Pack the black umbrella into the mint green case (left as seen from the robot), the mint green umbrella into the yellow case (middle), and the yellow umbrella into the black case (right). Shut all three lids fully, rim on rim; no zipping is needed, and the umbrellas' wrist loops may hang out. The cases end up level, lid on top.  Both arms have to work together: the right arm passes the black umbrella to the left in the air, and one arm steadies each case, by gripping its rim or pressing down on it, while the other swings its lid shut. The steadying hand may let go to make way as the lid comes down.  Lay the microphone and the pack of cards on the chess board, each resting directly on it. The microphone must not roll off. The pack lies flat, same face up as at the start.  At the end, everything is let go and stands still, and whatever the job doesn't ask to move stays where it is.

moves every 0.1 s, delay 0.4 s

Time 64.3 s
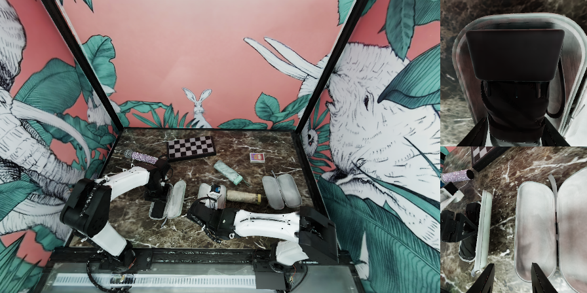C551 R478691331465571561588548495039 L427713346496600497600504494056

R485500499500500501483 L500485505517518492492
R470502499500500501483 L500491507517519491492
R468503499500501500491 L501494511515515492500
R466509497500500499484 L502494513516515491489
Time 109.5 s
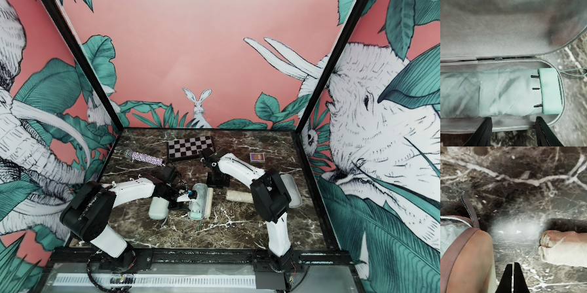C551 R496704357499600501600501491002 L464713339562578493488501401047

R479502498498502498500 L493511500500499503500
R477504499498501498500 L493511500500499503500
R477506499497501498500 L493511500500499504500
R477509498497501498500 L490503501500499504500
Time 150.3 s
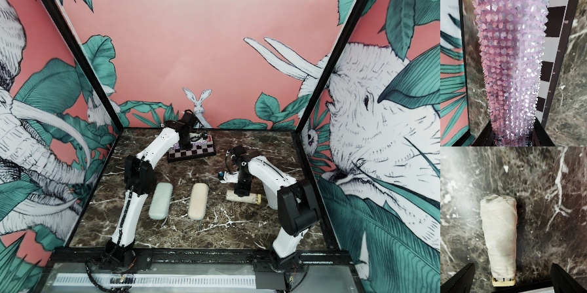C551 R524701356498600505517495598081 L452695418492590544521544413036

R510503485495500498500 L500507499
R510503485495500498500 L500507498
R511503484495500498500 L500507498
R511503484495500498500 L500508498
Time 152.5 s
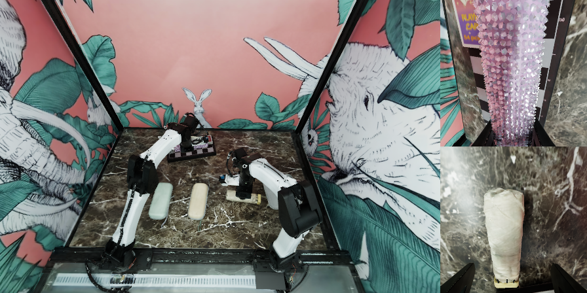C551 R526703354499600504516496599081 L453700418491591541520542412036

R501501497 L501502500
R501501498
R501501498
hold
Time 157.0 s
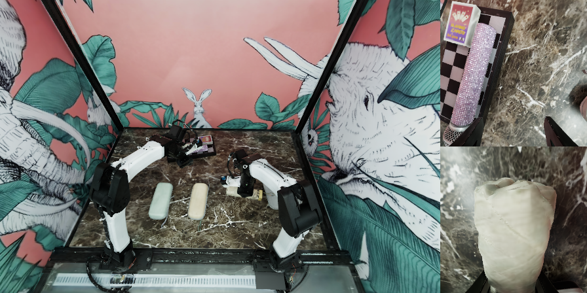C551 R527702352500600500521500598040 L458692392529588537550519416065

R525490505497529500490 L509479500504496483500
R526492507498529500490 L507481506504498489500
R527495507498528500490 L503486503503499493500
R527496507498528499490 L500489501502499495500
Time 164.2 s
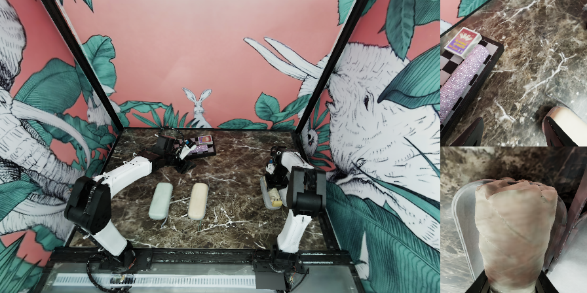C551 R564714360495599488599506510040 L463686384555571545563500423065

R500506501508499497490
R500507501505499497490
R500508501504499497490
R500510500503499497490
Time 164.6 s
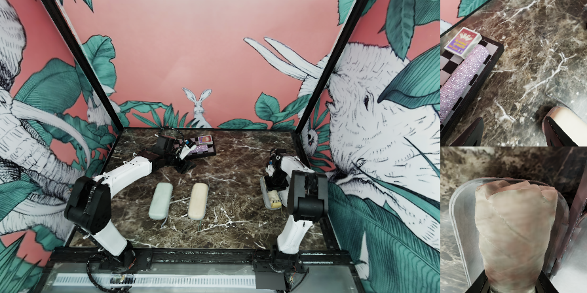C551 R564715360497600496599503511040 L463686384555571545563500423065

R500513499503499497490
R500500500500500500490
hold
hold
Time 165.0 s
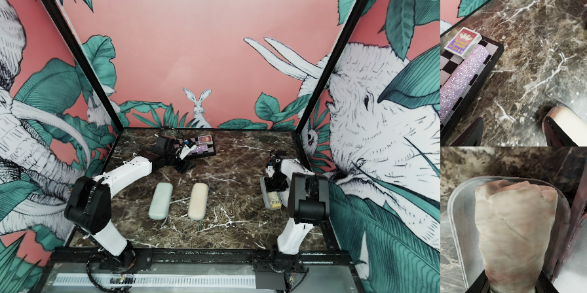C551 R563716359498600499599502511040 L463686384555571545563500423065

hold
R500501502
R500502502
R500502502501500500509 L514503495500502501500
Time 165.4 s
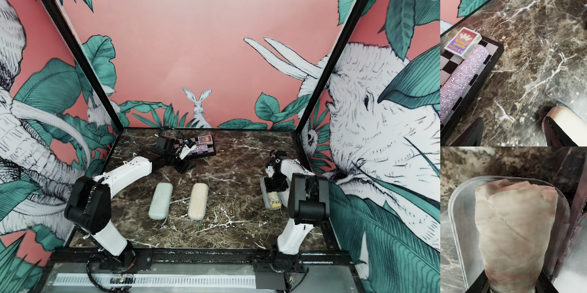C551 R563716359499600500599501511040 L463686384555571545563500423065

R500502502 L528505490499505501500
R500502502 L538508486499506502500
R500502502 L534508489499505502500
R500501501501500500514 L534511492499504502500
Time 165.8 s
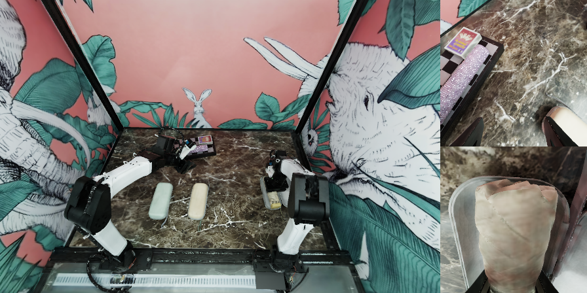C551 R563716359498600500599502511040 L463686384555571545563500423065

R500501501501500500509 L535513495499503503500
L541513495499504503500
L536509496500504503500
R501488499 L536508496500503503494
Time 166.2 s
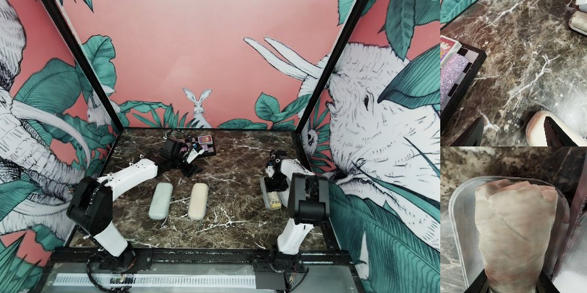C551 R563716360498600500599502511044 L473686378558571540557499418065

R501474499 L536509496500503503494
R501461499 L541512494500504503500
R501462499 L535513493499504503500
R508463499500500501493 L535514493499504503500
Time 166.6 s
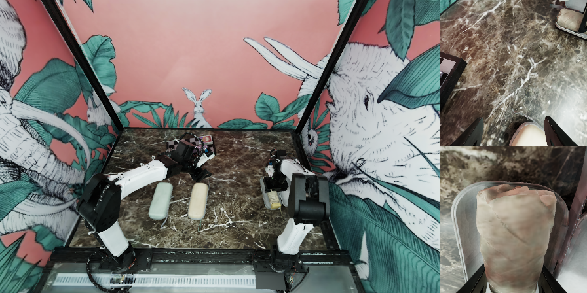C551 R563716360498600501599502511051 L484689374560572535551499414064

R514468498499499502493 L537512494500503503500
R519468501498499503500 L542513492500504504500
R515476500498498502500 L535513491499504504500
R518483502497497503484 L534515490498504505495
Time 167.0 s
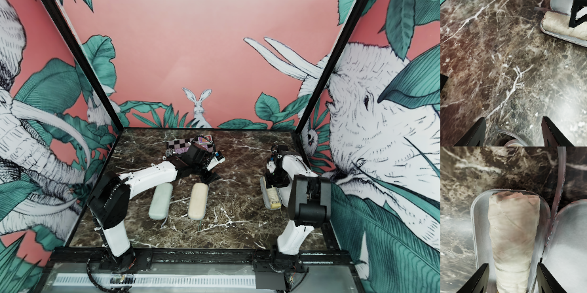C551 R563708362498600501599502511049 L495690371561573531545500411060

R524490503495497504484 L534517490498504505495
R531491508495496505491 L540519489498504505500
R526493506497497504500 L533519488498504505500
R524492506497496505484 L533520486498504506500
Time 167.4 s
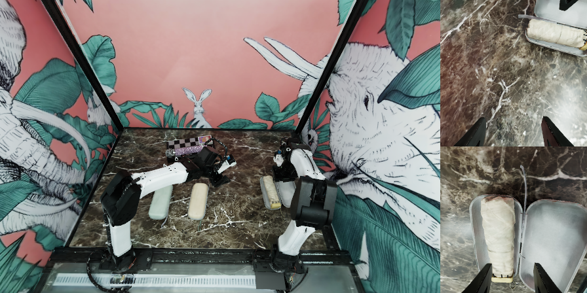C551 R570698365497600504600503508040 L507691367563573527539501408059

R523493506497495505484 L534520487498504506500
R528492511497495506492 L540519487498505506500
R523495506497496505500 L532520487498504506500
R518500502496496505494 L531523486498504506494
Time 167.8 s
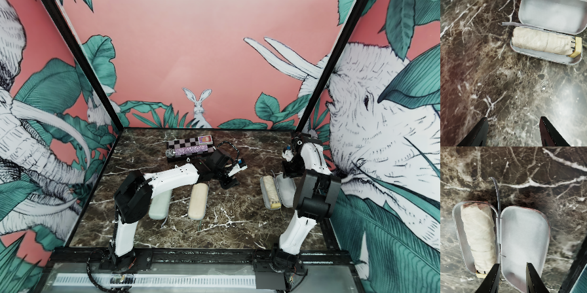C551 R580695369493600502600506507024 L518693364564574522533500405055

R514505500496496506494 L531524486498504507494
R515508504497496507500 L538523486498505507500
R512508503497496506500 L531523485498504507500
R507518499497497505500 L529526483498505507500
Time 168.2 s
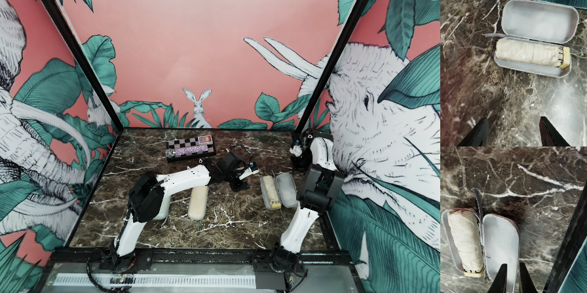C551 R590693374490599502599510508010 L530694360565574518526501404054

R500524496498497505500 L527527483498505508500
R497529496498497505500 L529526486498505507500
R497531498498497505500 L525527485498505508500
R498524500499497503500 L514527486498503508500
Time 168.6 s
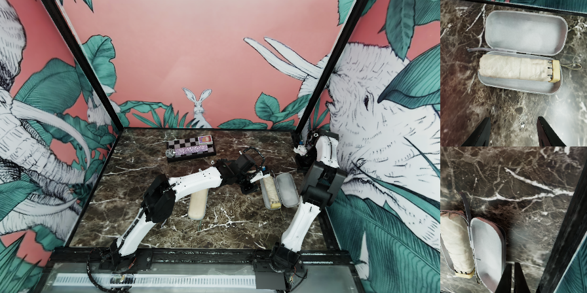C551 R596696377486599501599514509003 L542695357565575514520501402050

R499521500500498502500 L506530488498502508500
R499518498 L501532490498502508500
R498518498 L503531494499501506500
R499516497 L504530494500501505500
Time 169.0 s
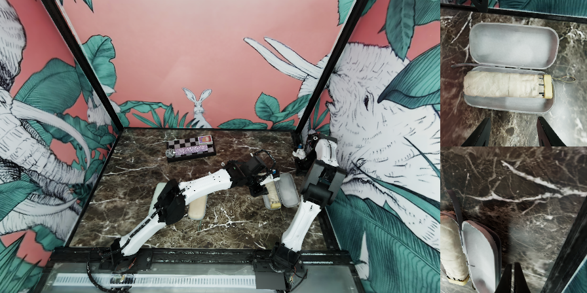C551 R596703376482598499598518511003 L552697354565575511516500401050

R499515498 L504528493500502505500
R499515497 L505527493500502504500
R498516496498499502500 L506528494500502504500
R498516495498499503500 L506528494500502504500
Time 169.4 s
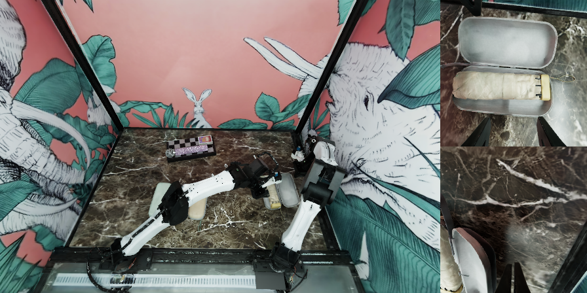C551 R596707376482598499598518511003 L553699353563577509515499401050

R498513495498499503500 L506524494501502503500
R498510495498499502500 L505520494501502503500
R497507495498499502500 L505517494501502503500
R497506495498499502500 L504518495501502503500
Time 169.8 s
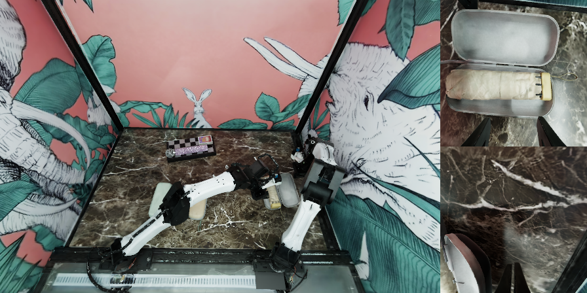C551 R596710377483598500598517511003 L553703352562578508514499401050

R497506494498498502500 L504518495501501503500
R497506494498499502500 L503519495501501503500
R496506494498499502500 L503519495501501503500
R496506494498499502500 L503519495500501504500
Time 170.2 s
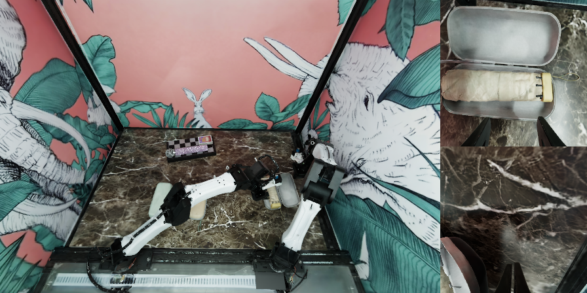C551 R596712377482598500598518511003 L554704352562578508514499401050

R497506495498499502500 L502520495500501504500
R497505495498499502500 L502520495500501504500
R497505495498499502500 L501520494500501504500
R497505495498499502500 L501521494500501504500
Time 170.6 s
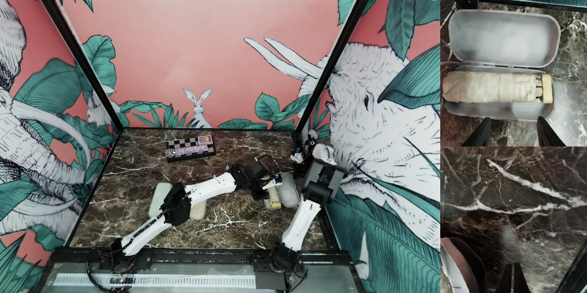C551 R596712377482598500598518511003 L554703352563577508514499401050

R497505495498499502500 L501521494500501504500
R497505495498499502500 L501521494500501504500
R497505495498499502500 L501521494500501504500
R498504495 L501521494500501504500
R498502496 L501520495500501504500
R499500498 L500518497500501504500
L499510500
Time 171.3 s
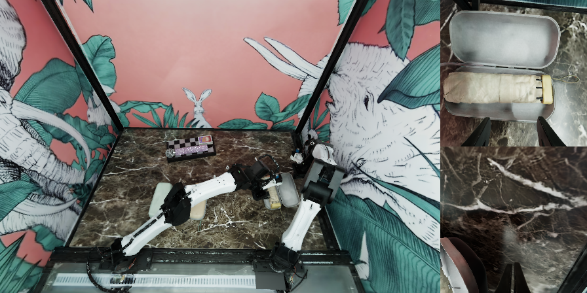C551 R596712377482598500598518512003 L554703352563577508514499401050

L499501502
L500495503
L500494503
L500494503
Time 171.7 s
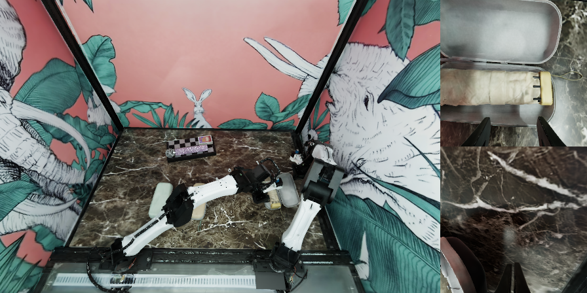C551 R596713376481598499597519512003 L555709350560579507513498401050

L500494503
L501494503
L500494503
L500495503
L499498502
L499498502
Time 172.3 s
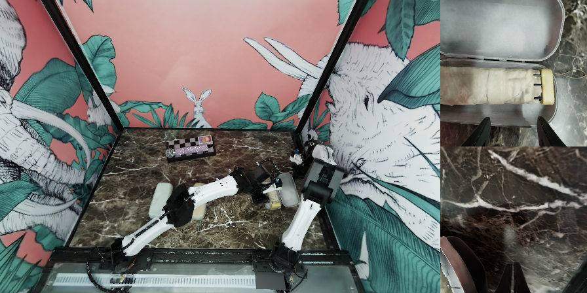C551 R595713376481598498597520512003 L555710350560580506513498401050

L497500501501501500500
L495502501501503500500
L494503501501503500500
L495498502501504499500
L497493502501504497500
L500500500500500500500
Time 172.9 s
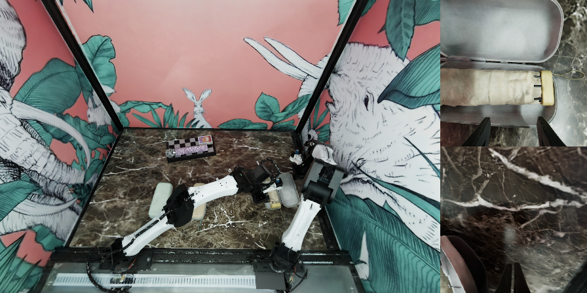C551 R595713376480598498597520512003 L555709350560579507513499401050

L500500500500500500500
L499499502
L498499504
R498500498500501500500 L497509504
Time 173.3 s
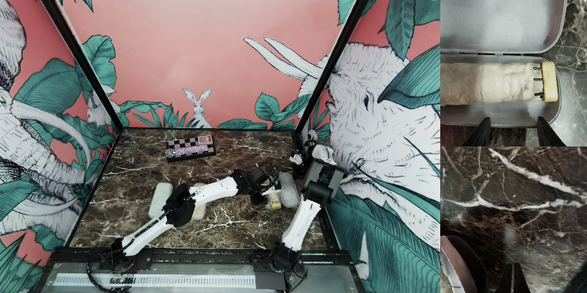C551 R595713376480598498597520512003 L554713349559581506509500400050

R495501495500503500500 L496519504
R492501493500504500500 L495520503
R489499492500506500500 L494519502
R488485496502505499500 L491518501498499504500
R487472501505504497500 L489517500497499505500
R482464504506503497500 L489517500497499505500
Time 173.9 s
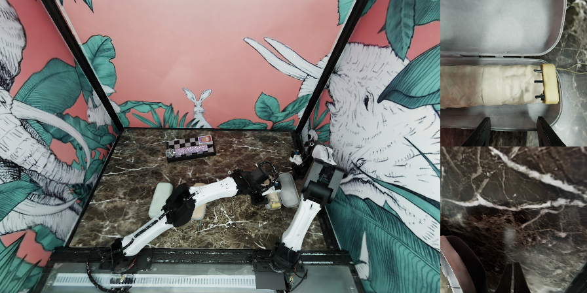C551 R595714375480598498597520512003 L554713350560580506509501400050

R475464502504502498500 L489517499497499505500
R469470498 L489516499497499506500
R465475495 L488516499497499506500
R463479493 L488516499497499506500
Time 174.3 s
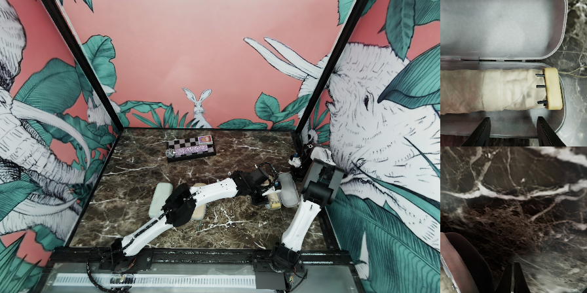C551 R592714372479598496598521507003 L556714350563577507509502400050

R462483491 L488516499498499506500
R462487490498502503500 L488516499498499506500
R465489491498502502500 L488516500498499506500
R470489493 L487516501498498506500
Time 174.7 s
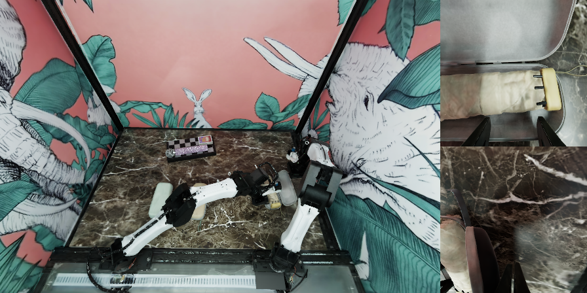C551 R586706374482598501598517508002 L556714350563577507509502400050

R472488495502503500500 L488516500498499506500
R473491496502503500500 L488516500497499506500
R473494497502502500500 L487516500497499506500
R477498500503502500500 L483502500497499506500
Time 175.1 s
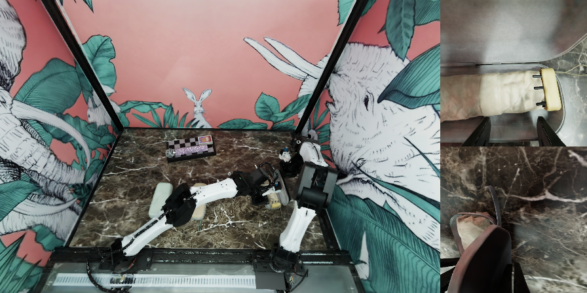C551 R576704373480598497598520508002 L556714350563577507509502400050

R480499500503502500500 L479489499497499506500
R484498501504503499500 L467482497497499506500
R486498502504502499500 L456474495498499506500
R486500502504502499500 L451468496498499505500
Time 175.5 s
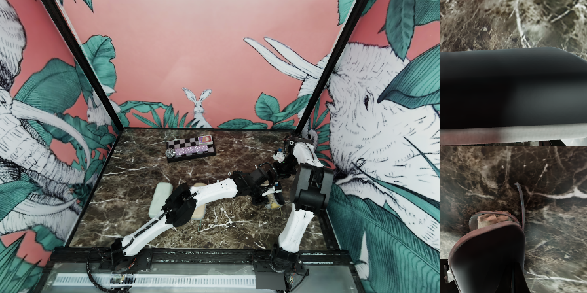C551 R568704371480598496598520508002 L556714350563577507509502400050

R488500503505502499500 L453466499499500503500
R489500503505502499500 L461464503
R490499503505501499500 L467464504
R491497503505501499500 L474465503501500496500
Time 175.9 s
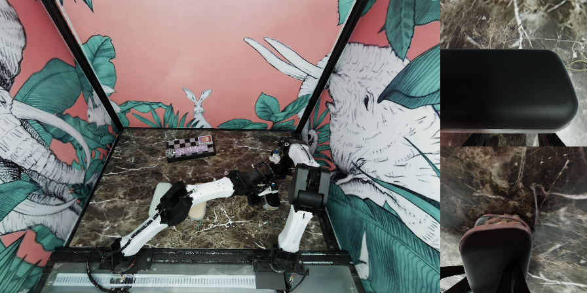C551 R564705370480598495598521507002 L548712348559580506509501400050

R493497503505501499500 L481468502501501495500
R492501503504501499500 L489473501501501495500
R491505503504501500500 L495477502501501495500
R490507503504500500500 L498479503501501495500
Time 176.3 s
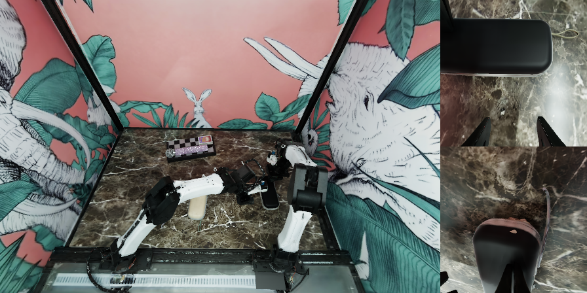C551 R561708370480598496598520506002 L535708348555583506510500401050

R490507501 L498480502501500495500
R490510501 L498480502500500496500
R490513501 L498479502500500496500
R490516501 L499478503500500495500
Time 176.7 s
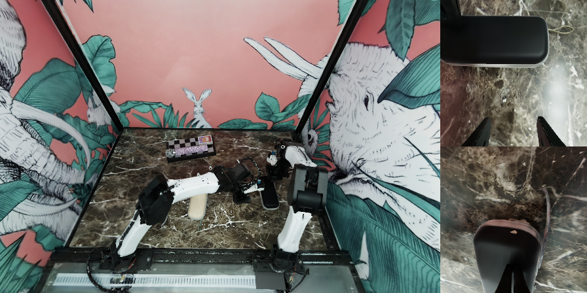C551 R561708370480598497598520505002 L532705347556583506510500400050

R490518501 L499478503500500495500
R490518501 L499478503501500496500
R490518501 L499478503501500496500
R490518501 L499478503501500496500
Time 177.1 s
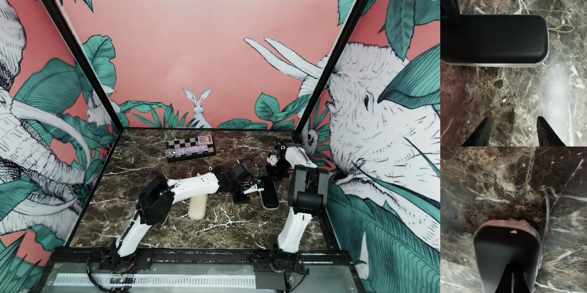C551 R561708370480598499598520505002 L532706347556583506510500400050

R490518501 L499478503501500496500
R490518501 L499478503501500496500
R490518501 L499478503501500496500
R490518501 L499480503501500496500
R490518501 L499484503500500497500
R490518501 L499493501
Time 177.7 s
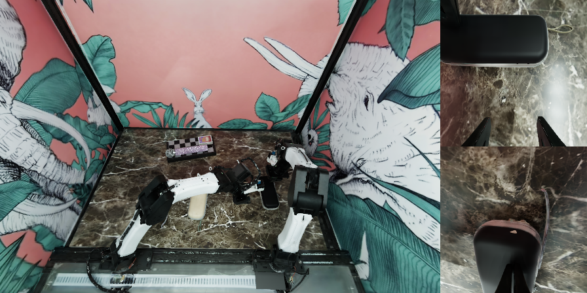C551 R561708370481598499598519505002 L532705347556583505509500400050

R490518501
R490518501
R490518501
R490518501
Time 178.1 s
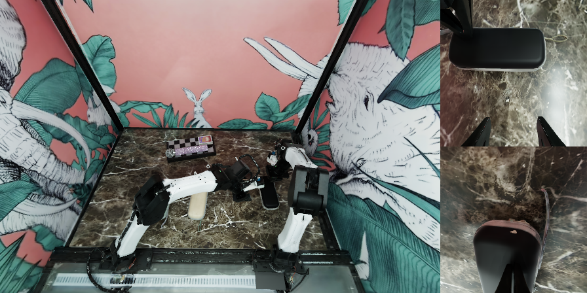C551 R561708370481598499598519505002 L532700348559581507510501400050

R491503501500499500512 L489495495499500500521
R492488501500499500512 L479488490500500500521
R495476501500499500506 L472483486500500500511
R499474503 L479481490
R503472501501501499540 L484484492501500498524
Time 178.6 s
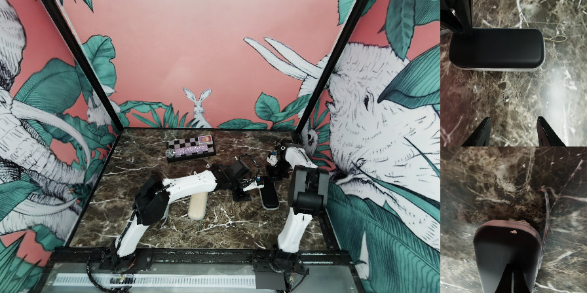C551 R561708370481598499598519505002 L532700348559581506510501400050

R505474497500501499540 L484493493500500500524
R506474497500501499540 L483500492499500501513
R507474498501500499540 L486499494
R507477498501500499532 L488497495
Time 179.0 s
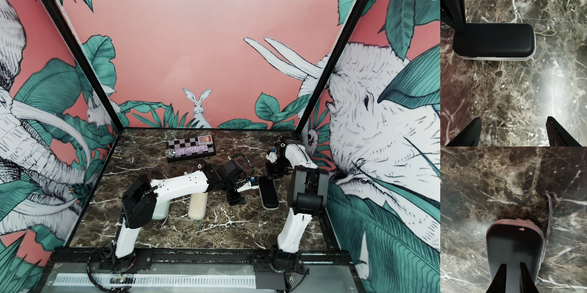C551 R560703372480598500598520506023 L525694344559580506510501400076

R506481497501500499512 L491497495
R505483497 L491499495
R504484498 L491501495
R505483500 L491501495
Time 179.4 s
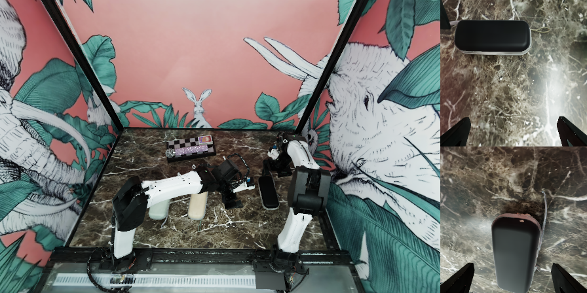C551 R561698372479598498598521506082 L521692342559580506510500400094

R505483500 L491501496
R504486500 L492501497
R503490499 L494503498
R502492499 L496505498
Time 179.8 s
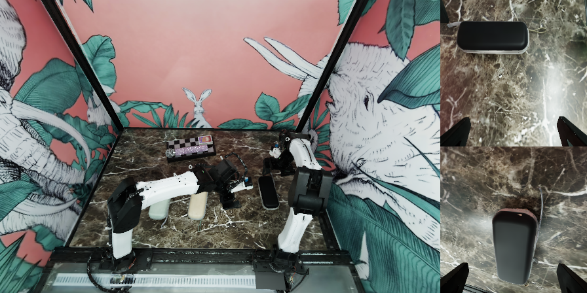C551 R562694371479598497598521506094 L518689341560580506510501400094

R502493500 L496506498
R502493501503500499500 L496506498
R502493502503500499500 L496506498
R502493502503500498500 L496505498
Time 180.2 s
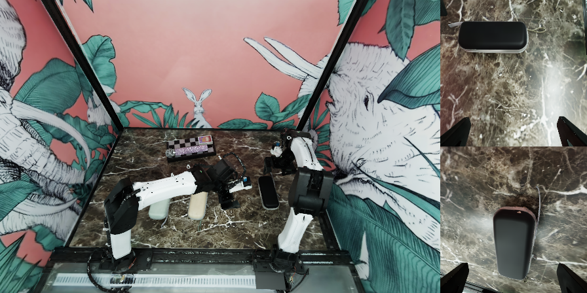C551 R563692371479598497598521506094 L517688341560580507510501400094

R502493502503500499500 L496506498
R502493502503500499500 L497504498
R502493502503500499500 L498503499
R502493502503500499500 L498502499
R502493502503500498500 L498502499
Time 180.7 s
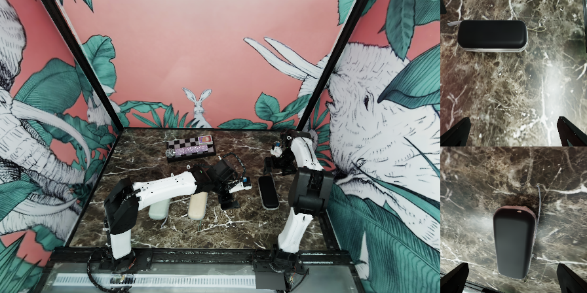C551 R563692371479598497598521506094 L517689341560580506510501400094

R502493501503500499500 L498502499
R502493501503500499500 L498502499
R501493501503500499500 L498502499
R501493501503500499500 L499502499
R501493501503500499500
R501493501503500499500
R501493501503500499500
R501493501503500499500
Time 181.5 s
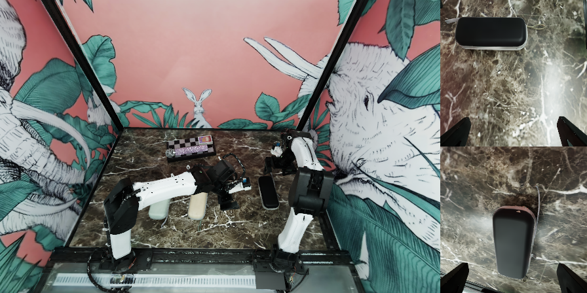C551 R563692371479598497598521506094 L516690340559580506510500400094

R501494501
R501496501
R501499501
hold
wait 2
